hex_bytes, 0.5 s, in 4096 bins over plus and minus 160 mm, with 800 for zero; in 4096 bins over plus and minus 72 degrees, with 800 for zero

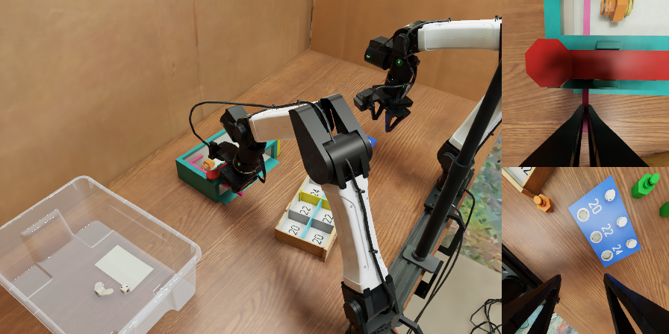R 363 642 915, -8 100 -3, -33 1 94, 59. L -41 725 741, -25 95 19, 66 2 75, 7. Camera 779, 0 66 75, 100 0 0

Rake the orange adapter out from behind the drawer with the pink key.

80080080080080080059081380D8187E976B7F0FFF
